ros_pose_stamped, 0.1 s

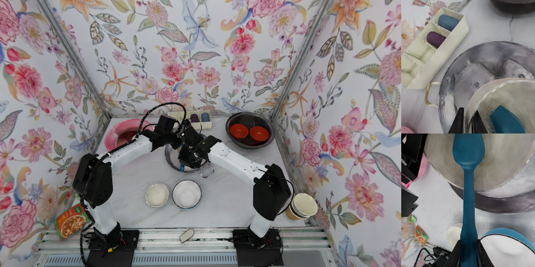R 288 12 170, 24 46 -86, -19 -85 -50, 19. L 439 31 165, 58 -40 -70, -74 -62 -26, 10. Camera -125 -64 872, 64 0 -77, -1 -100 0
right_pose: {position: {x: 0.2884, y: 0.0119, z: 0.1702}, orientation: {x: -0.956, y: 0.122, z: -0.091, w: 0.250}}
right_gripper: {position: 0.0190}
left_pose: {position: {x: 0.4391, y: 0.0312, z: 0.1647}, orientation: {x: 0.815, y: -0.434, z: 0.382, w: 0.044}}
left_gripper: {position: 0.0099}

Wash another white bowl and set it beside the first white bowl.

right_pose: {position: {x: 0.2886, y: -0.0203, z: 0.1724}, orientation: {x: -0.962, y: 0.168, z: -0.119, w: 0.181}}
right_gripper: {position: 0.0000}
left_pose: {position: {x: 0.4427, y: 0.0294, z: 0.1694}, orientation: {x: 0.810, y: -0.433, z: 0.393, w: 0.041}}
left_gripper: {position: 0.0000}
